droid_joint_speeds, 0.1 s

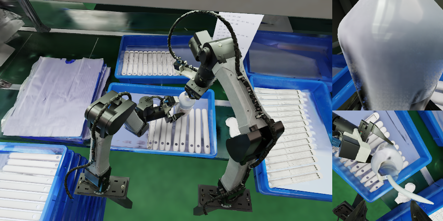R joints 26 104 121 -94 1 -29, 319 -94 309, 21 10 -97, 81 -57 12, 59. L joints -28 118 39 74 36 15, 358 -51 141, 44 -90 -8, -89 -41 -19, 70. Camera -130 -13 874, 53 3 -85, 9 -100 2

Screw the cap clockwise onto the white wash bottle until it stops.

[0.02, -0.09, -0.13, 0.10, 0.05, -1.86, 0.36, 0.01, 0.00, 0.01, 0.00, 0.01, 0.00, 0.67]
